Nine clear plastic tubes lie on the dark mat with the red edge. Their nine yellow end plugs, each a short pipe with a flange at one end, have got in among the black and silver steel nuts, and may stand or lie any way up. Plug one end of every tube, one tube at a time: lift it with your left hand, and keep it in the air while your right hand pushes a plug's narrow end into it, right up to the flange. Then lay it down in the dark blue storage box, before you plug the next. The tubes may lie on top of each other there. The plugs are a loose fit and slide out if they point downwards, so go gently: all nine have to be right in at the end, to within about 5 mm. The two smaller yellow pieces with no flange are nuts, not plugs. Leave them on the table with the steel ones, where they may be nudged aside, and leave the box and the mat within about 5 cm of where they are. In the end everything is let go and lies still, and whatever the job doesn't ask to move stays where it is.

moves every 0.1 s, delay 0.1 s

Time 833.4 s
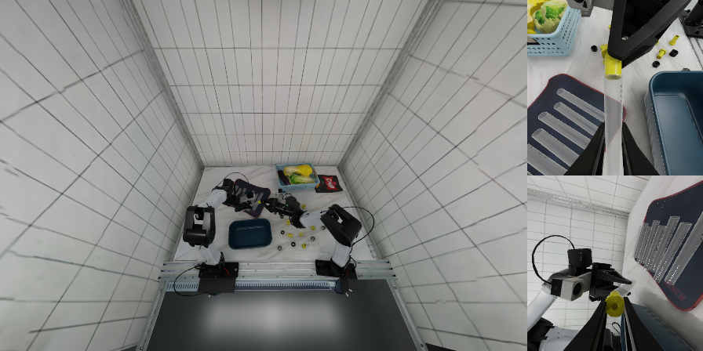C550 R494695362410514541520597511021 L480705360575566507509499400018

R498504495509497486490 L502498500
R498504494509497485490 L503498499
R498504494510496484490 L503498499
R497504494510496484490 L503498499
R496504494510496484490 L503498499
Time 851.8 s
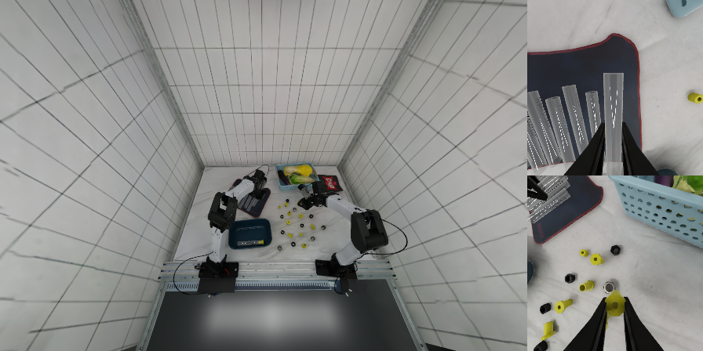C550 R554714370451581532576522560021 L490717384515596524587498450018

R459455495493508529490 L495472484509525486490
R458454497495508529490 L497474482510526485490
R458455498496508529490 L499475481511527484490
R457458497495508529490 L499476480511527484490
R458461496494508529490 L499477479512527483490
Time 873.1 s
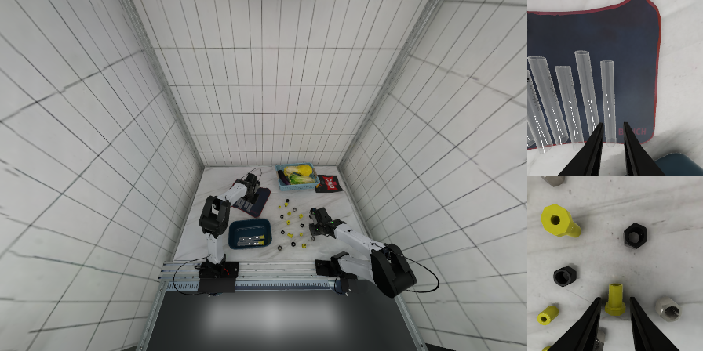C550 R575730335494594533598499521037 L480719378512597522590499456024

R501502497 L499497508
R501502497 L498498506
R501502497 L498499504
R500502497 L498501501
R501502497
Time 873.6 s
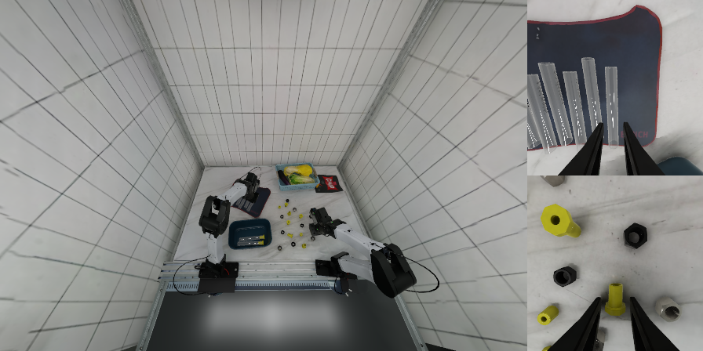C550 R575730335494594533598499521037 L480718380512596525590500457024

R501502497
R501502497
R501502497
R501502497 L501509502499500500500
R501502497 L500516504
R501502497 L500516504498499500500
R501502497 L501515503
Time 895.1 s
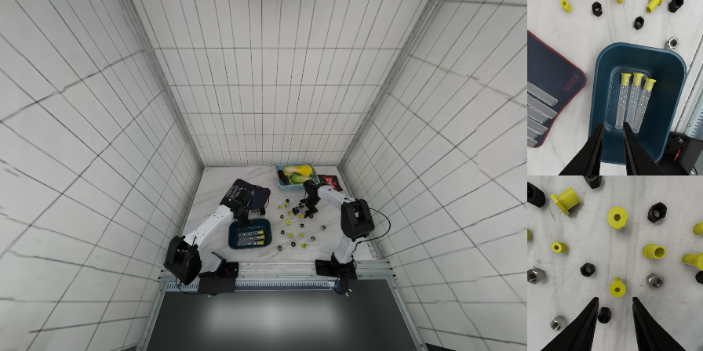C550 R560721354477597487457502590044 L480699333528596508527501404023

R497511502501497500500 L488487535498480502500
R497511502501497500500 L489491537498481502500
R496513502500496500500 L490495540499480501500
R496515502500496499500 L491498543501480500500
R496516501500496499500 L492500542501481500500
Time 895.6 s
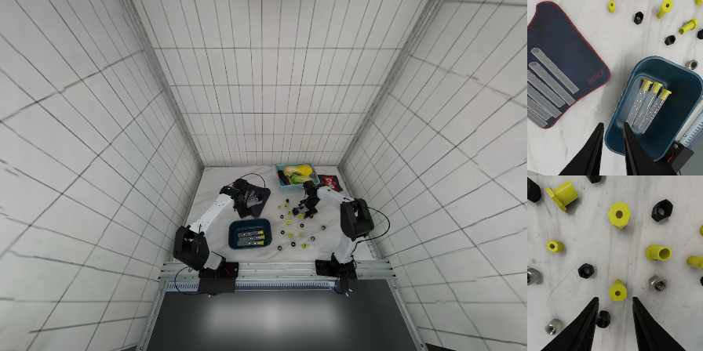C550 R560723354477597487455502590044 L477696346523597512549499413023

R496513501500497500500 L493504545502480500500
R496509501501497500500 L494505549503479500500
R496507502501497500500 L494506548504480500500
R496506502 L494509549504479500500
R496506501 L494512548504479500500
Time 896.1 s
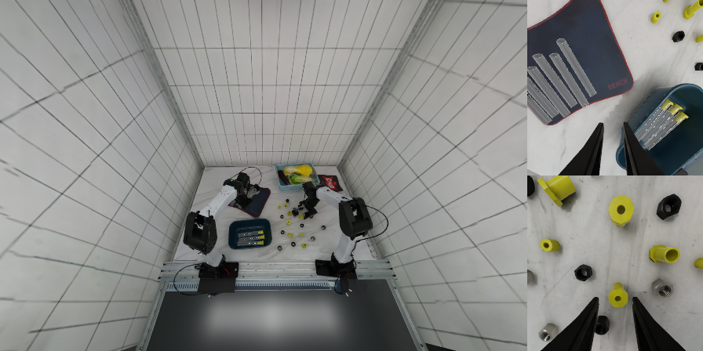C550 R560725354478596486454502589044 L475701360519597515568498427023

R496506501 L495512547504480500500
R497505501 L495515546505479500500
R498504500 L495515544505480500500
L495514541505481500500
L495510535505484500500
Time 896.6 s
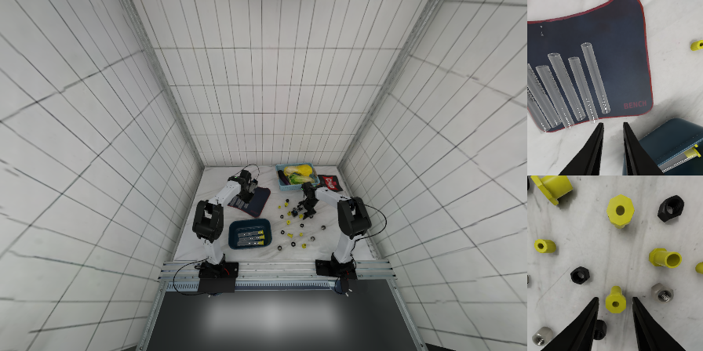C550 R559727354478596486453501588044 L474709374514597518583499444023

L495508530505487500500
L496507525505489500500
L496506523504491500500
L496506521504492500500
L496505520504493500500
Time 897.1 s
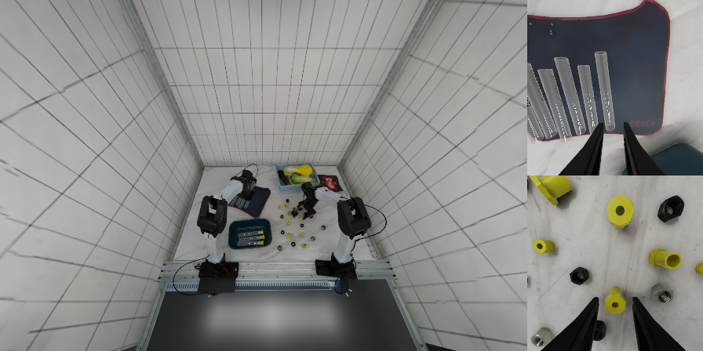C550 R558727354478597486452501588044 L474715380512597521589499455023

L496504519504493500500
L495503518503494500500
L495504518503494500500
L495503517503495500500
L495500515503496500500
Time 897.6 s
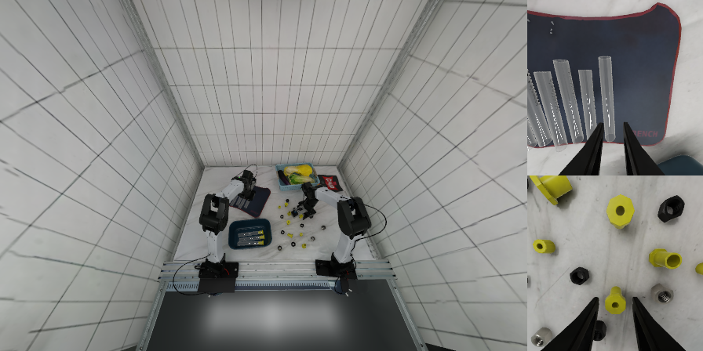C550 R558727354478597486452501588044 L474718382511597522592499460023

L496498514503497501500
L496497513504497501500
L496497512503498501500
L496498510503498501500
L496498510502498501500
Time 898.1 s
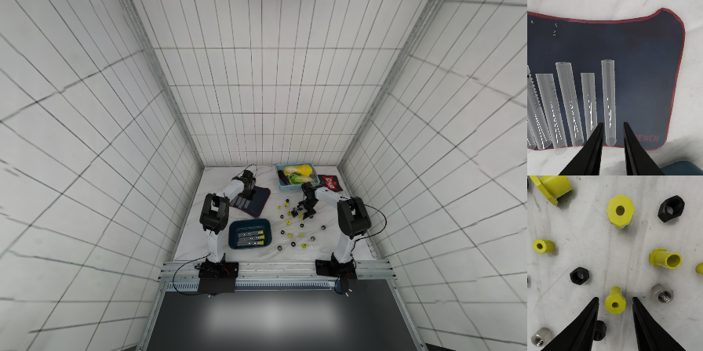C550 R559727354478597486452501588044 L474718384511597523592499462023

L496498509
L496498507
L497499503
hold
hold
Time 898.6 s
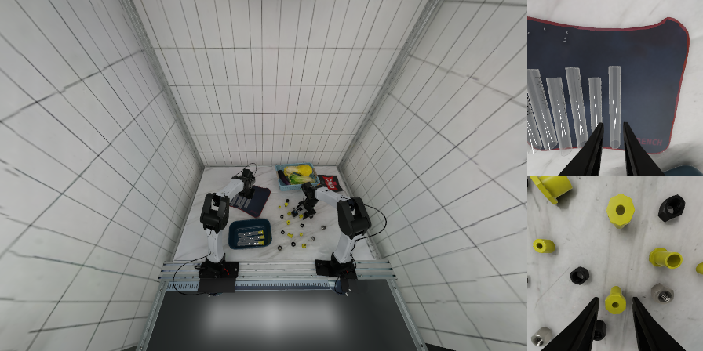C550 R559727354478597486452501588044 L473718386509596525593500463023

hold
L502509501
L503516503
L503517503
L503518501498501500500
L502516500
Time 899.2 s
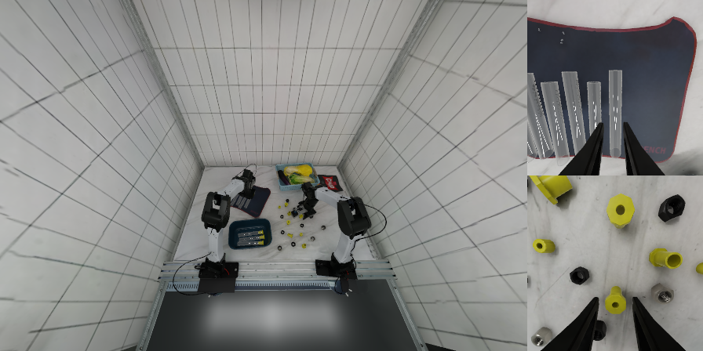C550 R559727354478597486452501588044 L473721388509596525593501463023

L502516499
L502514500
L502510499
L502511498498501500500
L502512498
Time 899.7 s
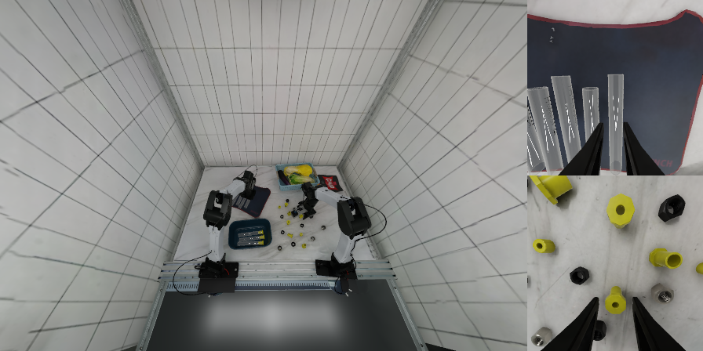C550 R559727354478597486452501588044 L474725389509597524593500463023

L502514498
L501511498
L502506499
L502502499
L501502498
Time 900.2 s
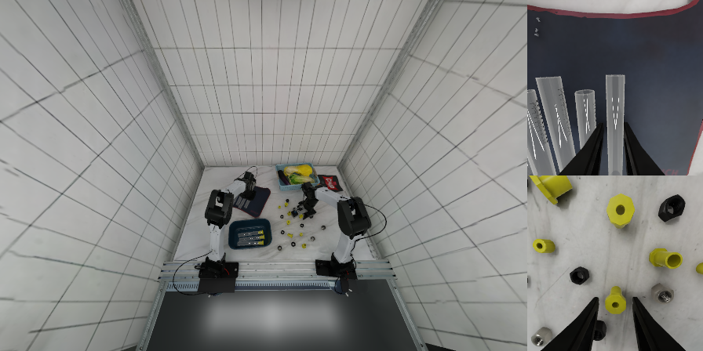C550 R559727354478597486452501588044 L474729389509597523593500463023

L501502498
L501502497
L501502497
L501502497
L500502497
L500502497
L500502497
L500502497
L500501498
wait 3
R500500500500500500464 L500500500500500500483
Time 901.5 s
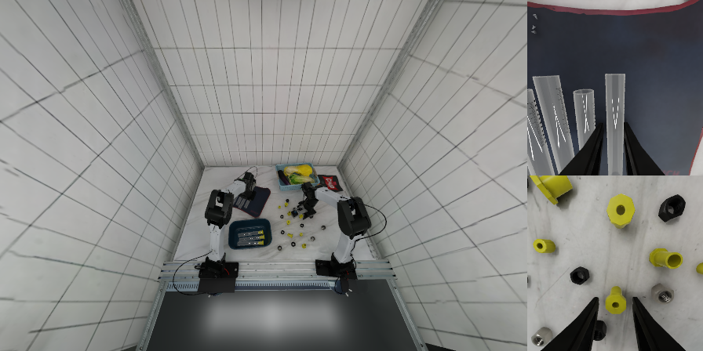C550 R559727354478597486452502588044 L474729389509597522593500463023

R500500500500500500464 L500500500500500500483
R500500500500500500482 L500500500500500500489
R500500500500500500488 L500500500500500500490
R498489501500500500488 L500490500500500500490
R495478501500500500488 L500479500
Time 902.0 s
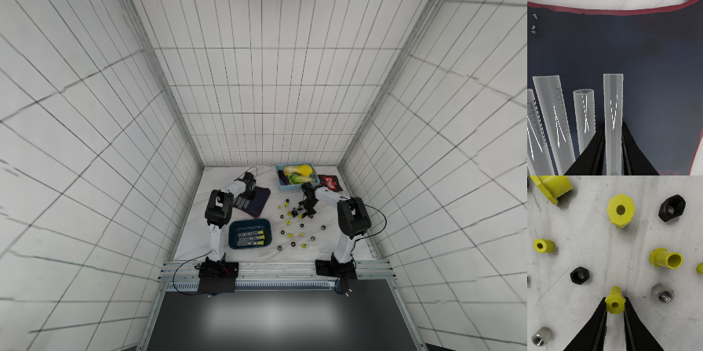C550 R559727354478597486452502588021 L474729389509597522593500463018

R489469504504502505490 L500467500
R484463508509504510490 L500455501
R479460509513506517490 L501452502504504497490
R474457509515507522490 L501454500506509495490
R470460511516506525490 L502458496507514492490
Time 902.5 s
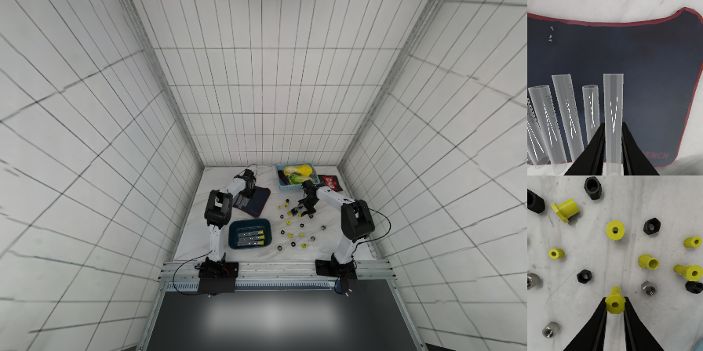C550 R555719354472595491454495589021 L474722388509597521592500462018

R467463514516506527490 L502463494508517490490
R465464516516504529490 L502470489508519489490
R463462517516503530490 L505473487508521488490
R462460518517501531490 L508474488510522487490
R461457518517500531490 L510473488511523487490
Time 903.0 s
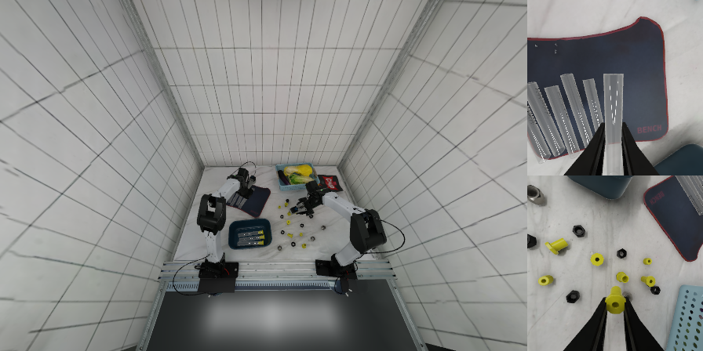C550 R546711354447585505464472589021 L473714384522595523583494444018

R460457517517498532490 L510474487511523486490
R460455517517496532490 L510474487512523486490
R460454517517494532490 L510476486512522486490
R460453516517492532490 L510478484512522486490
R459453514517490532490 L511479484512523485490
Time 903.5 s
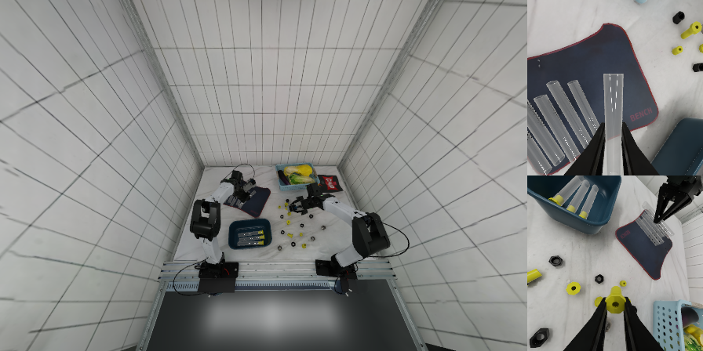C550 R534704357424564512474453585021 L474711377539589522565490425018

R460455513516488531490 L512479484512523485490
R460459512515486529490 L512480484512523485490
R461461511515485528490 L512480482512523485490
R462462509515483527490 L512480481512523484490
R463460507516482527490 L512480481512523484490
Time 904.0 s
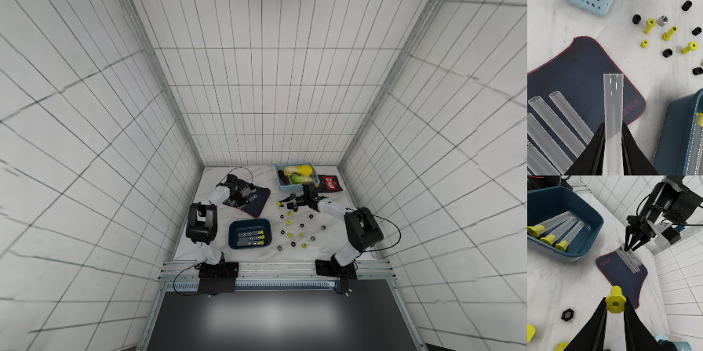C550 R520697360407536506481438576021 L475710370555581517543490410018

R463460507517481526490 L512481480512523484490
R464457508519480525490 L513482478511522485490
R474459507517485520490 L511482482508517487490
R478464504516485517490 L511482483507514488490
R481469502515486515490 L510482485506511489490
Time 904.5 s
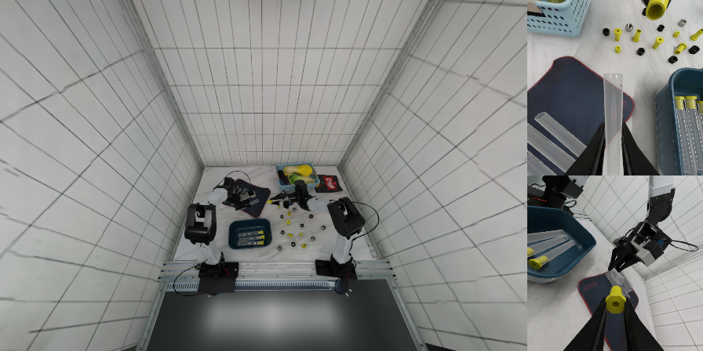C550 R507693362402514490483428567021 L478709365568573510520495402018

R480474503514486513490 L509484485505510490490
R485479501512489511490 L508484486503508491490
R489481500511491509490 L507484490503505492490
R491483500511492508490 L505485492502503493490
R491485501511493508490 L504485494501502494490
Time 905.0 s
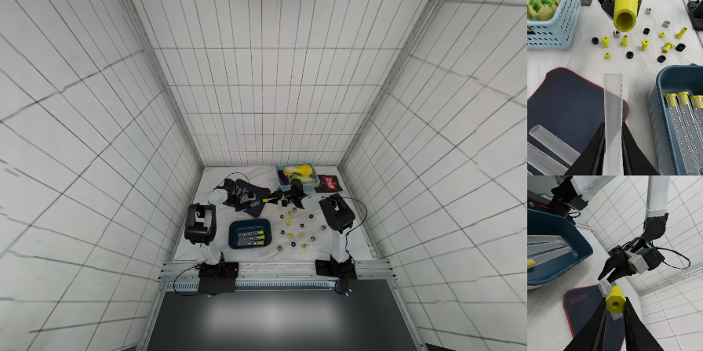C550 R501691363403505478482421559021 L479708361572569506510498401018

R491488501510493507490 L504485496501501494490
R492490501509494507490 L504485496501501494490
R493489502509494506490 L504485496501501494490
R495487502508496506490 L503487497500501495490
R497485502508497505490 L502491498500500497490
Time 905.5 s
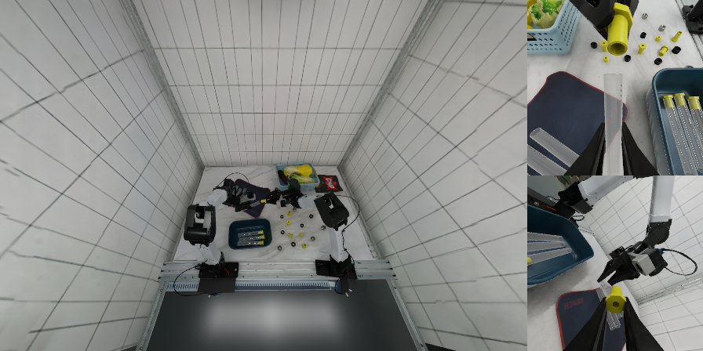C550 R498692362404502471482418554021 L480706360574567506509499400018

R498485502507498505490 L501496499
R498486502506499504490 L501497501
R498487502506499504490
R498488502506500503490
R499489502505500503490
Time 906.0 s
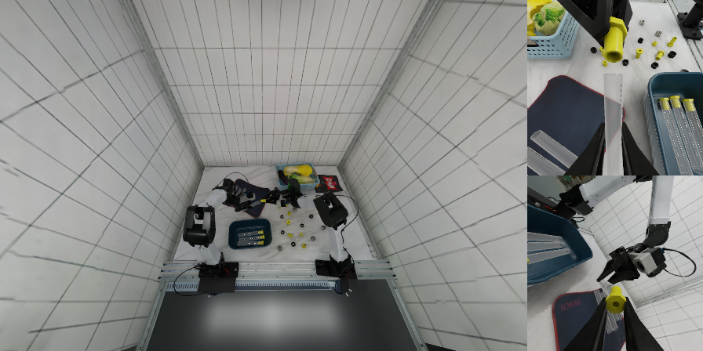C550 R498691362405501469483416552021 L481705360576565506508499400018

R500493502503500502490
R500495501
R500497501
hold
hold
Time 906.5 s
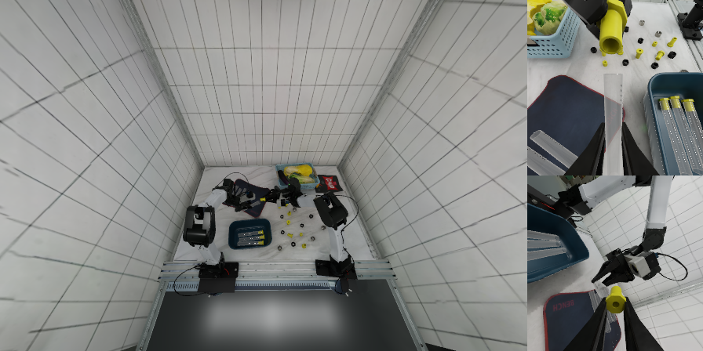C550 R498688363405500469484414549021 L481705360576565506509499400018

hold
R498503500
R496505499
R495507498
R493508498
R495507499
R497505500
R499503502
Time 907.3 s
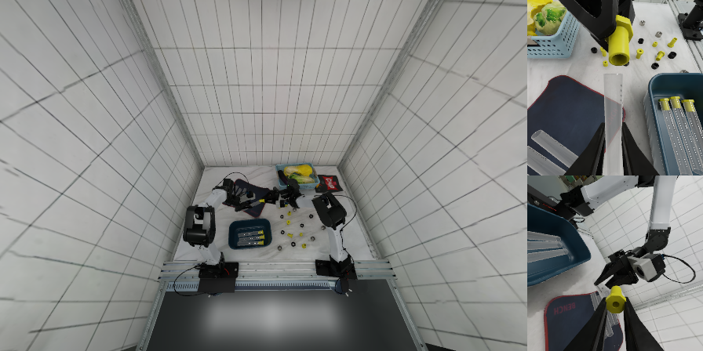C550 R496690361405500468484414549021 L481704360576565506509499400018

R499502502
R499503502
R499503502
R499502501
hold
hold
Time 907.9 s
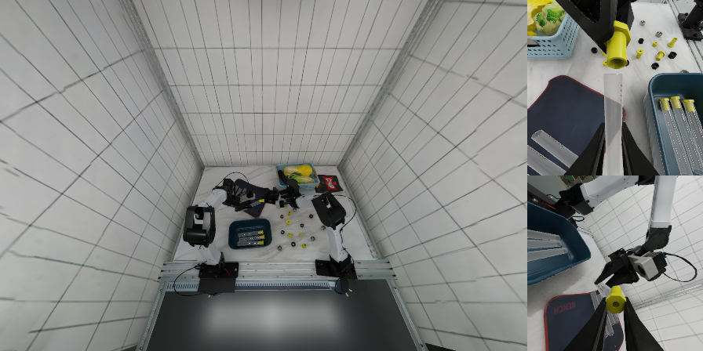C550 R496690362405500469484414549021 L481704360576565506509499400018

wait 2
R500504500
R500507500499500499490
R500510500
R500512501498500499490
R500514501497500498490
